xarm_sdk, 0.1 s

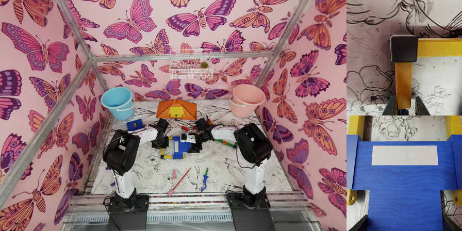R 311 -25 20, 0 60 -80, 100 0 0, 75. L 317 140 15, 14 -12 -98, 0 -99 12, 20. Camera -118 65 872, 63 0 -78, -2 -100 -2
right.set_servo_cartesian([311.1, -24.6, 20.1, -180.0, -36.8, 90.2])
right.set_gripper_position(699)
left.set_servo_cartesian([317.0, 140.3, 15.3, 172.9, -8.3, 0.9])
left.set_gripper_position(189)

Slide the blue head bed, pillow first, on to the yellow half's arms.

right.set_servo_cartesian([310.3, 1.6, 22.7, -179.7, -38.2, 90.3])
right.set_gripper_position(562)
left.set_servo_cartesian([312.7, 138.2, 17.3, 171.9, -7.6, 0.4])
left.set_gripper_position(180)
